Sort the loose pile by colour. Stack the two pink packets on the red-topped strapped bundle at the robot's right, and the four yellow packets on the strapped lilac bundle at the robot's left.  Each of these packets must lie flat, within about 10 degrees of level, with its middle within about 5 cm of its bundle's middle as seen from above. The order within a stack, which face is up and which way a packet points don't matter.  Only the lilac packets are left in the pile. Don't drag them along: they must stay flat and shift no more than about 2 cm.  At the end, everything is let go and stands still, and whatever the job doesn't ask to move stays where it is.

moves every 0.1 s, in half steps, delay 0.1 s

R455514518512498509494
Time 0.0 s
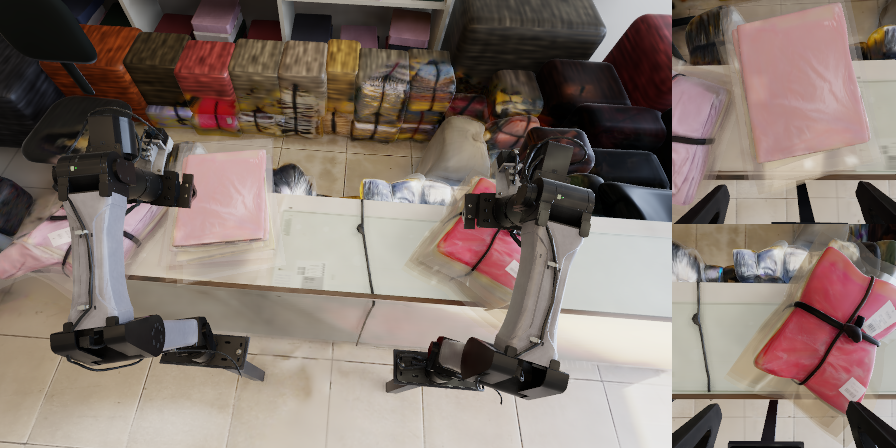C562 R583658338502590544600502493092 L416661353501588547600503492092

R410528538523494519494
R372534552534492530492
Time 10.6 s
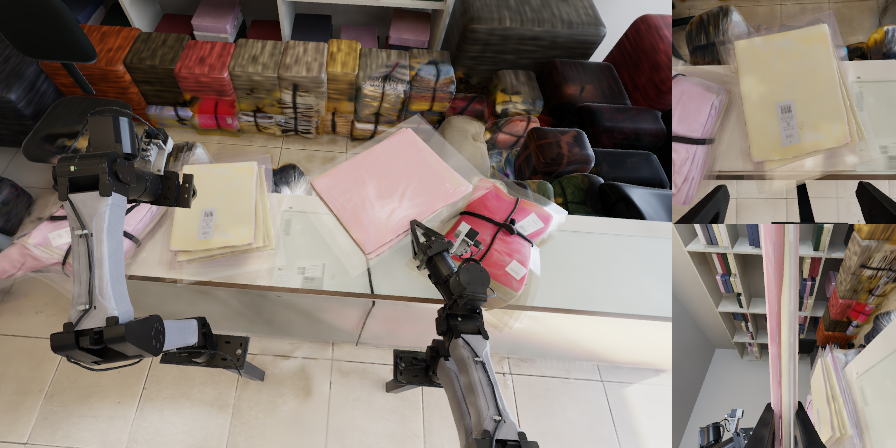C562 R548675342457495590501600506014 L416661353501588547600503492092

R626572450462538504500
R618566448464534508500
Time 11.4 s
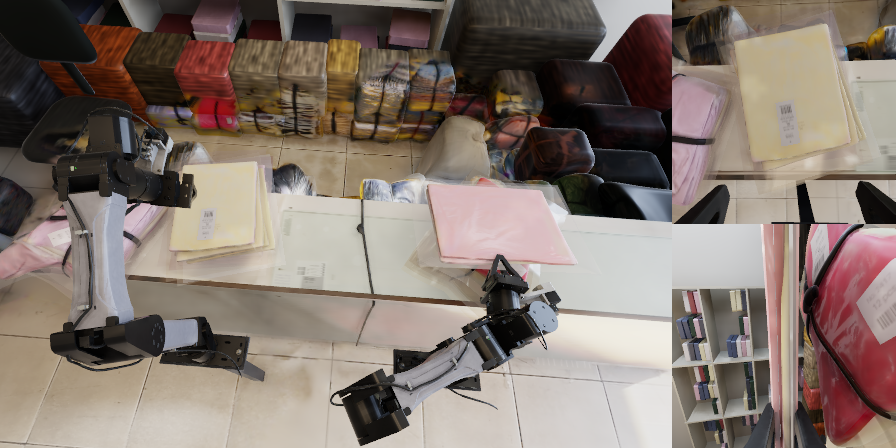C562 R600687323520515597496599486014 L416661353501588547600503492092

R512552507500492500500
R501568512500492502500
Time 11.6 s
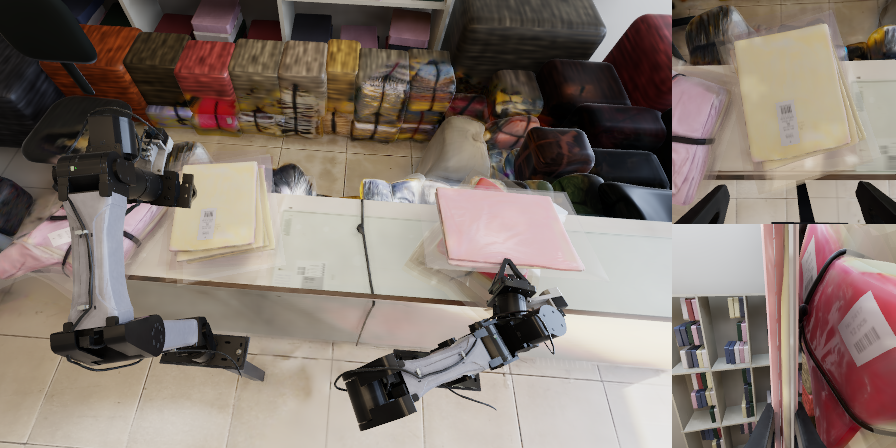C562 R603688322522515596497599485014 L416661353501588547600503492092

R496566508498494506500 L506514494506510508500
R494556504498496508500 L509530488511520515500
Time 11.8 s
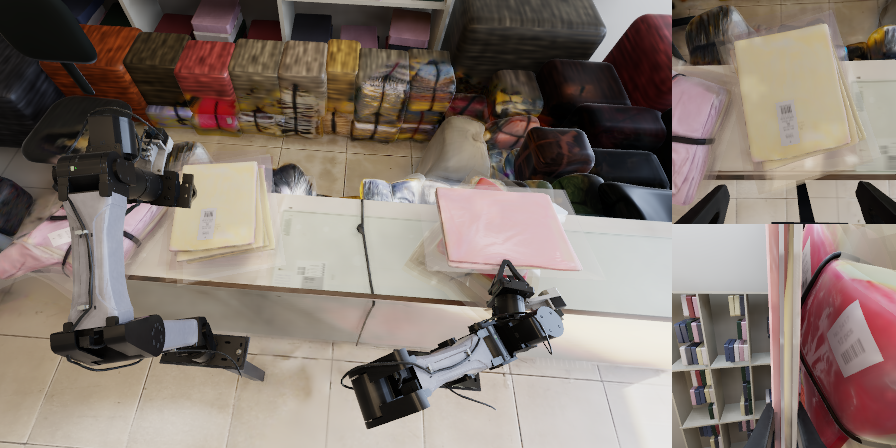C562 R604692323521513597500599487014 L416661353501588547600503492092

R490546504496496510500 L517550479521536527500
R488546503495496514500 L523548479532548536500
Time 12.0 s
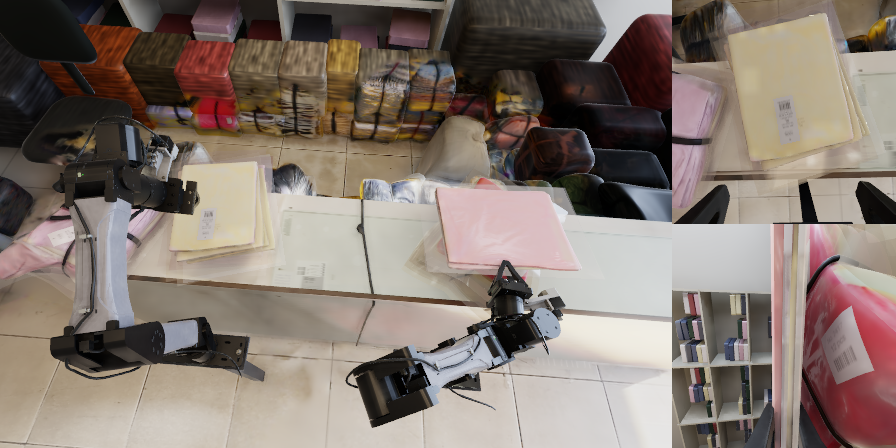C562 R605693323521511597502599488014 L417667351502589546599505487092

R490534504483496519516 L523546483538552546495
R490526506473498523516 L518542491543554552495
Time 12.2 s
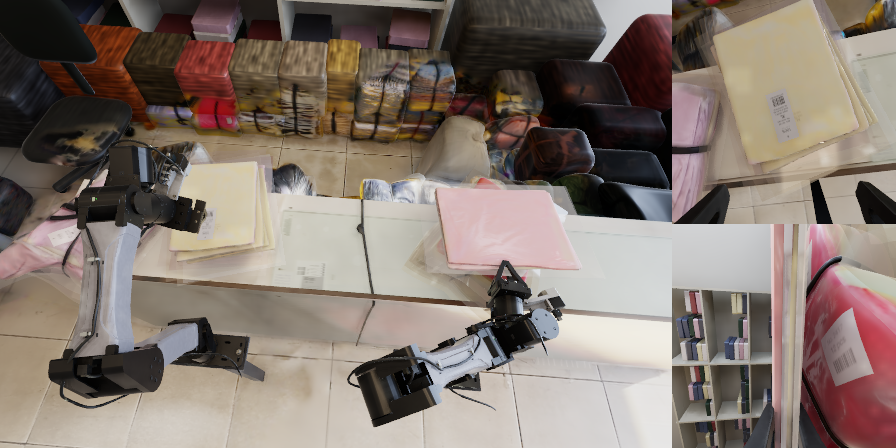C562 R605693323521511597504599488016 L419673347501587550596513475091

R491516512455498526524 L516544497543552556493
R495510514441500529515 L512544497541548560500
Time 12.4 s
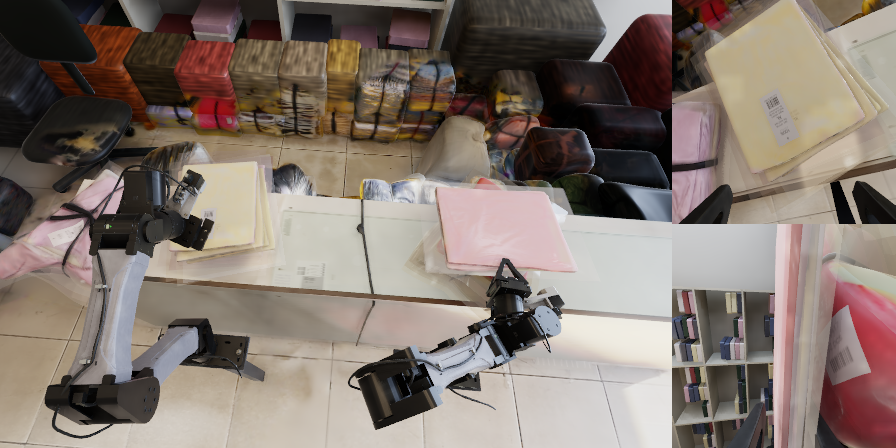C562 R605693324520516597502599483032 L422679344500583556589526462086

R492524508431502531518 L512542499541544562495
R490550500426506536511 L510540500541540564500
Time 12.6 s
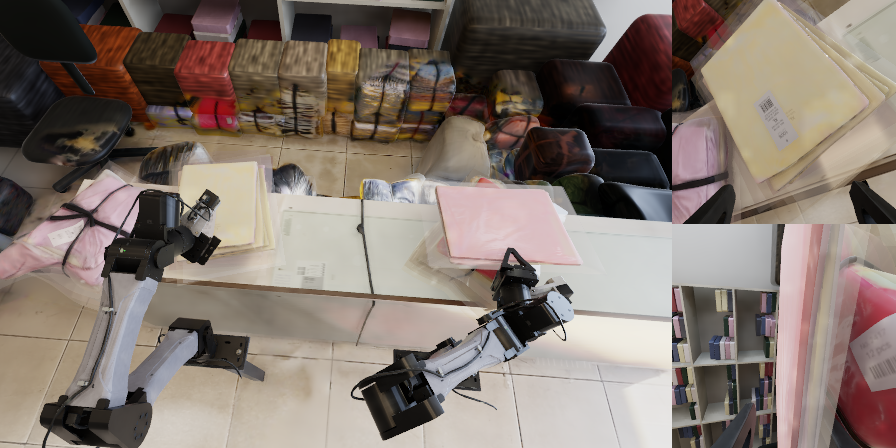C562 R606686327519524595504597475045 L424686341498578562578540452083

R483574475434508537506 L508542498539536566500
R476574455446506533500 L506542496537532566500
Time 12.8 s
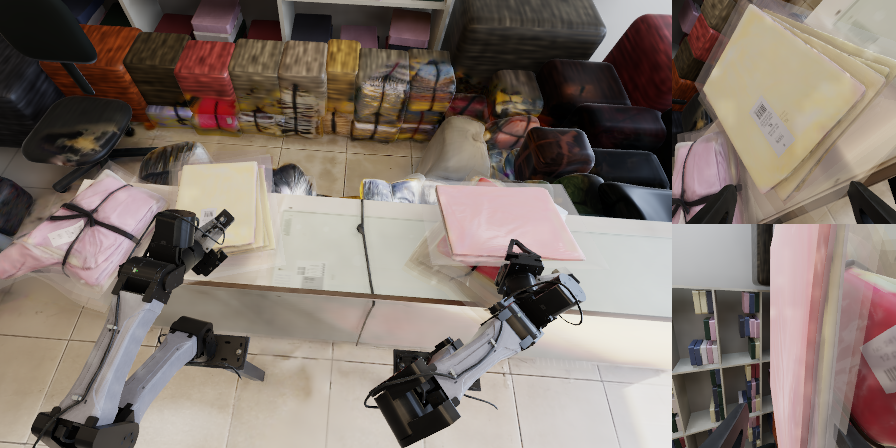C562 R606686329519537591500593462053 L427692339497573569563555445081

R471558435459504528500 L504546496535526566495
R470536427471502523500 L500548496535520566495
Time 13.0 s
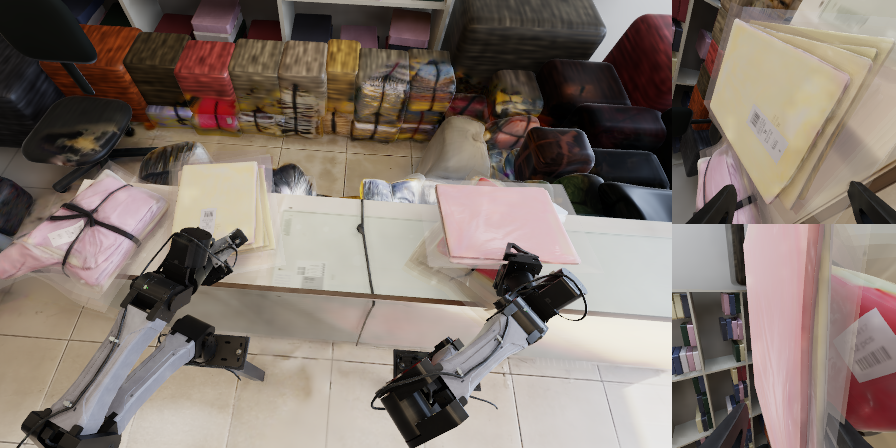C562 R606689326519547586495588453053 L429698337495567574546567442080

R466500426481500519500 L498550494533516564495
R452480428487494521500 L494546494535512560500
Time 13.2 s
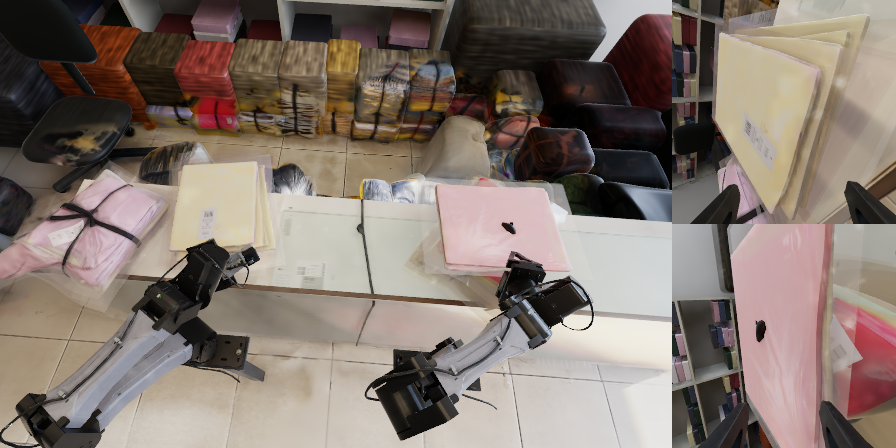C562 R608689321523552583493585448053 L431705336493562578527576441076

R446490455489488525500 L486516503530500541500
R441512477491486528500 L480490509525492523500
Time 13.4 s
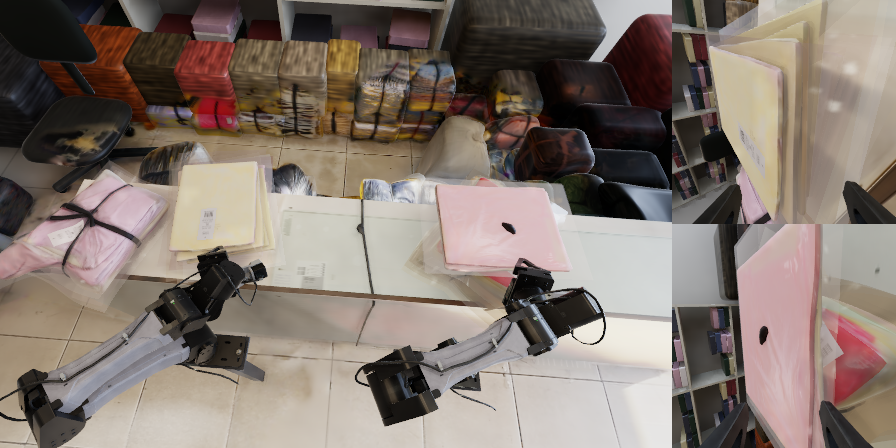C562 R609684315527552581495585447053 L432711334490557581510582443074

R440532495494484532500 L481470515522486507500
R448530497496488532500 L485478511516488503500
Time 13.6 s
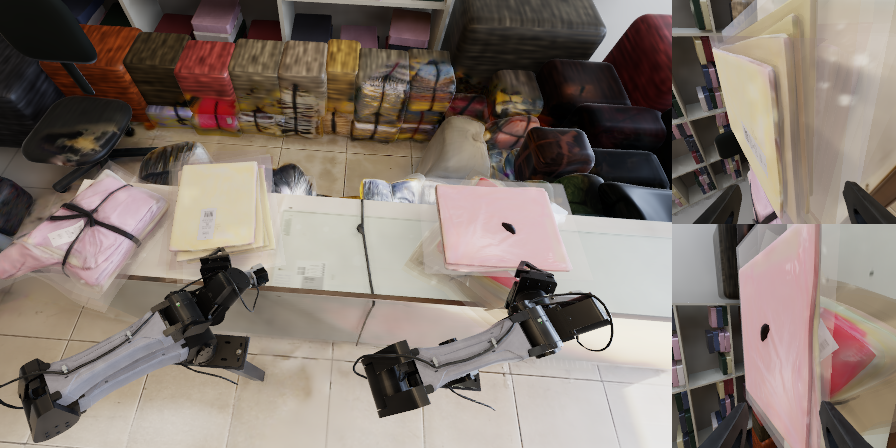C562 R607683314525553581496584446053 L431711334487553584505585447074

R456526498495490530500 L488484509512492501500
R460524500495492528500 L490488506508492502500
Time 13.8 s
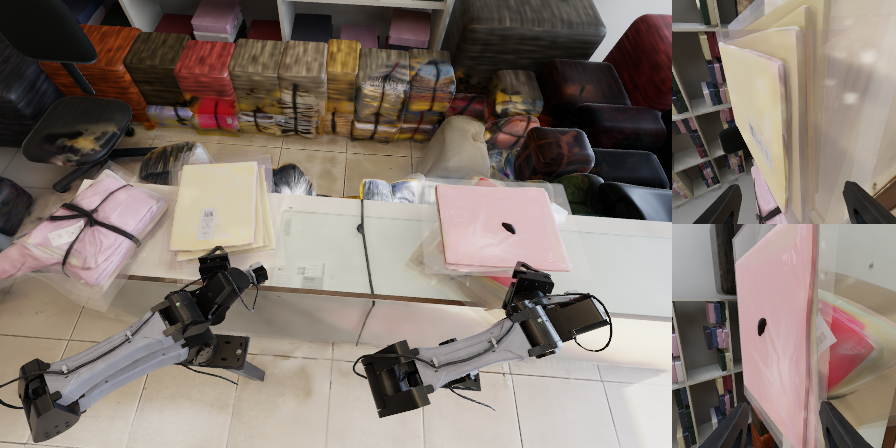C562 R606684314523554581496584445053 L431710335485551585506586450074

R464520498497494526500 L494492504506494500500
R472516497497498522500 L496496502
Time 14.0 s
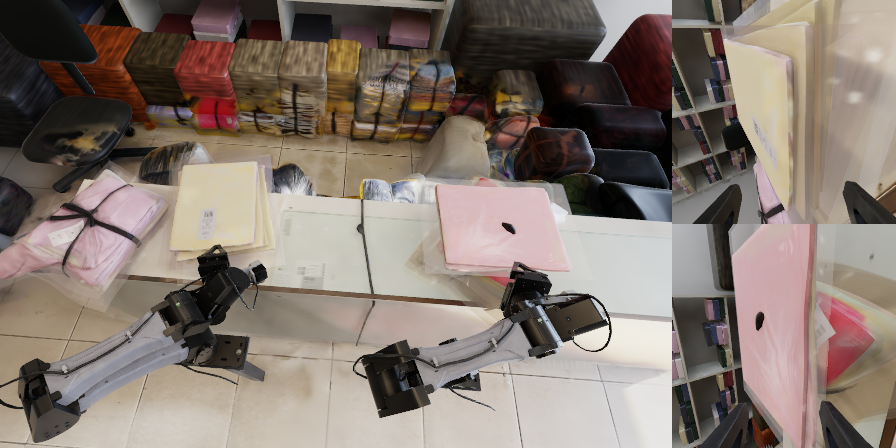C562 R604685314520555581494583445053 L430709335484549586506587452074

R478514497497498518500
R484510497497500512500
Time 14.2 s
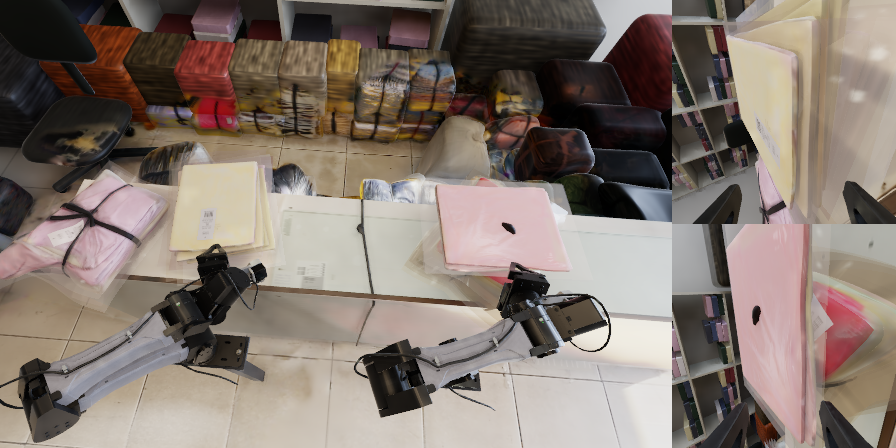C562 R603686314517556581491583445053 L430708336483548586507588453074

R490508496498500508500
R496504498
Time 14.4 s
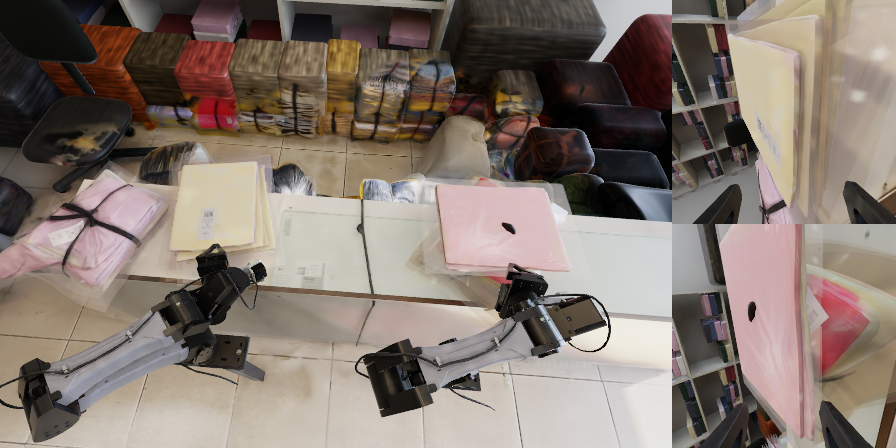C562 R602686313516557581489582444053 L430708336482547586507588453074

hold
hold
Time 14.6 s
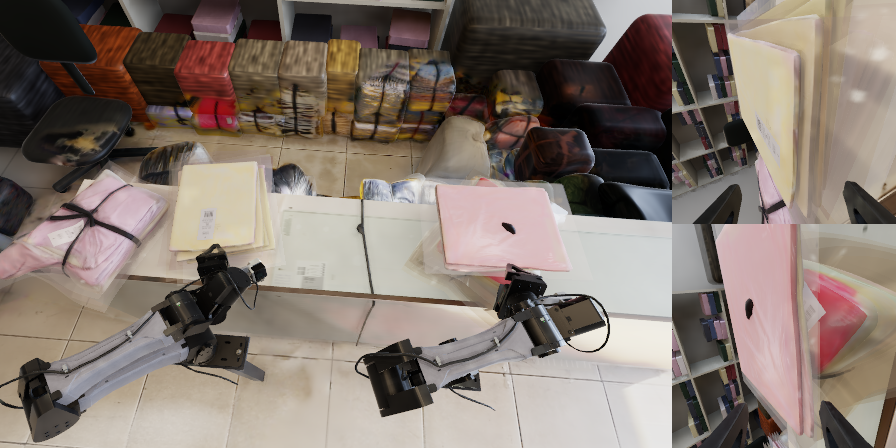C562 R601687313514557581488582444053 L430708336482547586507588453074

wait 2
L499526512502500502500
L495550526
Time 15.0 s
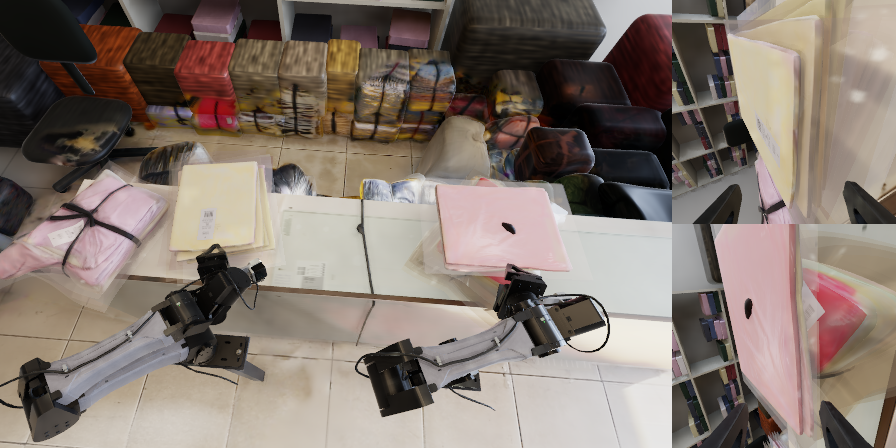C562 R601687313514557581488582444053 L430709336483547586508588453074

L494562538504500504500
L502552548506502500500
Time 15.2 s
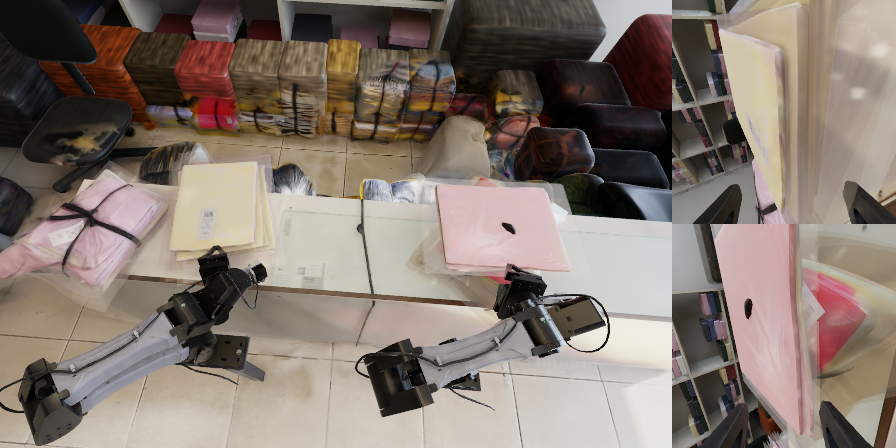C562 R601687313514557581487582444053 L427715337479547586506588453074

L517520559510510494500
L521492565510512490500
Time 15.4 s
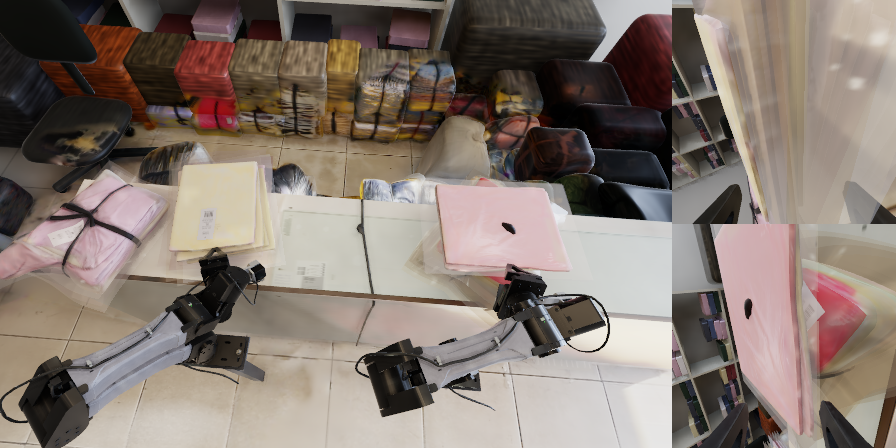C562 R601687313514557581487582444053 L425721339475548584505587452074

L523472571513514487500
L525468571511516489500
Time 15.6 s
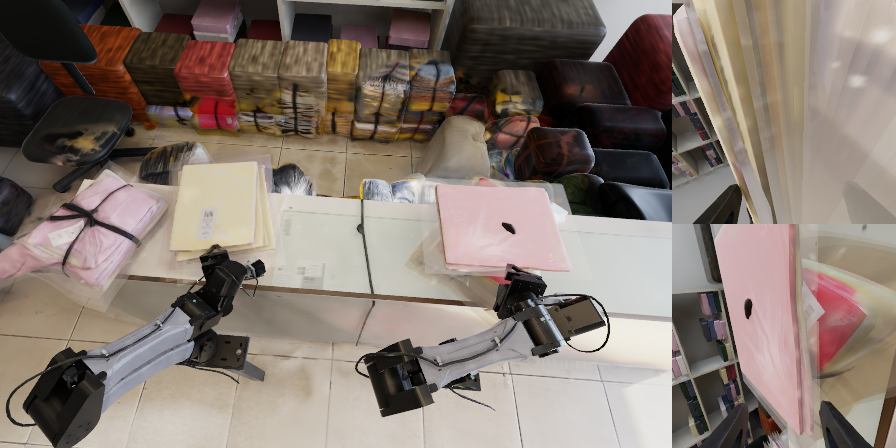C562 R601687313514557581487582444053 L424722343474548584506587452074

L527472553510516492500
L528468539512516491500
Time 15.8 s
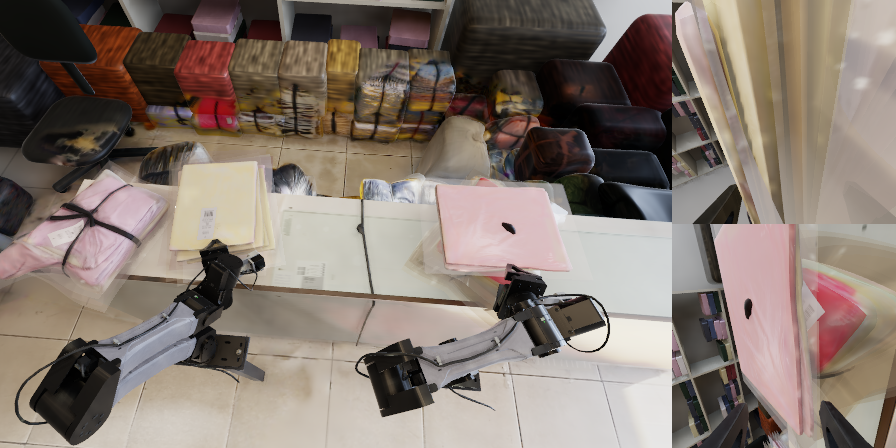C562 R601687313514557581487582444053 L423723346474548584506588452074

L529472527510516492460
L523476519508512492460
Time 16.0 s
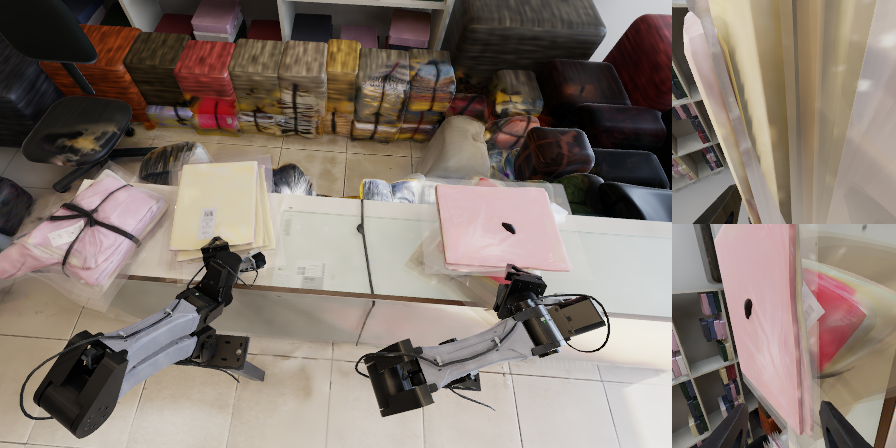C562 R601687313514557581487582444053 L424722348476547585506588453065

L519484513506510494477
L518492507502510496491
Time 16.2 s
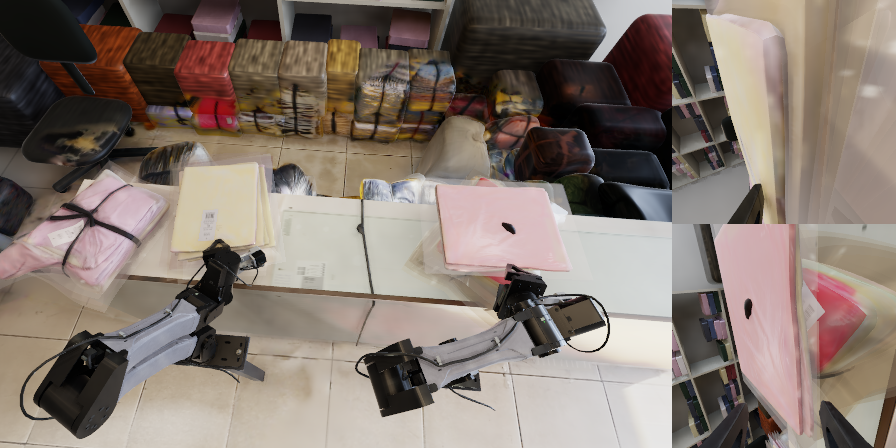C562 R601687313514557581487582444053 L425721349476545586507589455041

L518494507502510496493
L516496507502510496493
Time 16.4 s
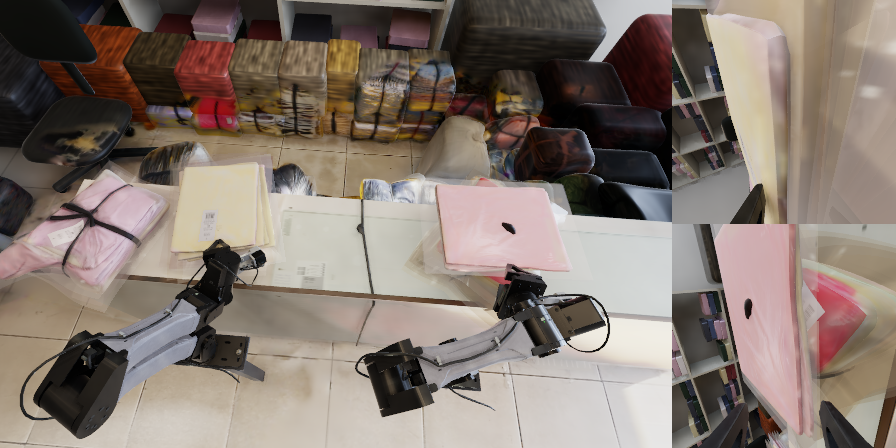C562 R601687313514557581487582444053 L425721349476545586507589455039

L520496491502510496494
L523496477502510496504
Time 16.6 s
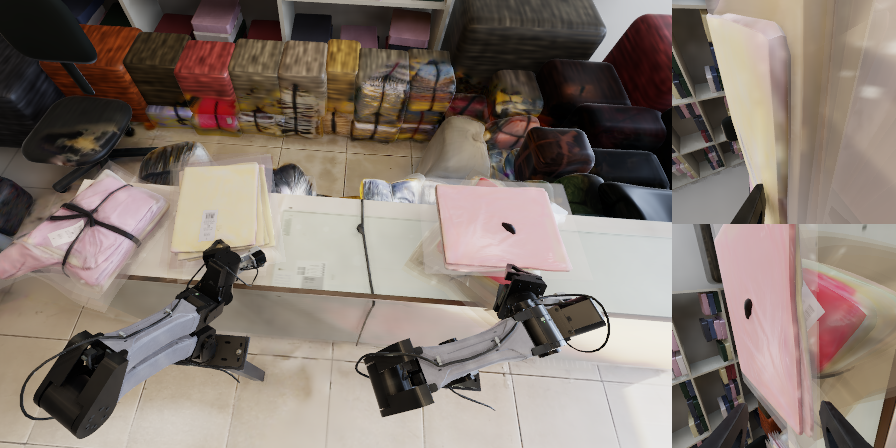C562 R601687313514557581488582444053 L425721349476545586507589455039

L524498459500510496500
L517506445496506500500
